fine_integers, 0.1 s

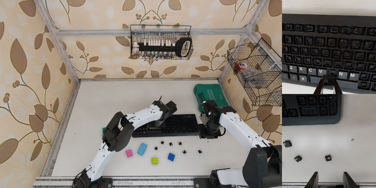R 220 -284 103, -1 1 -100, -1 -100 -1, 36. L 315 -12 53, 21 15 -97, 9 -99 -13, 14. Camera -123 52 905, 63 1 -78, 0 -100 -1
21980,-28380,10323,-31359,103,149,3590,31472,-1249,5282,-29836,-1134,-3212,1412

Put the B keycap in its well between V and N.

21987,-28372,10323,-31339,98,146,3636,31242,-1449,4031,-29631,-607,-3113,0
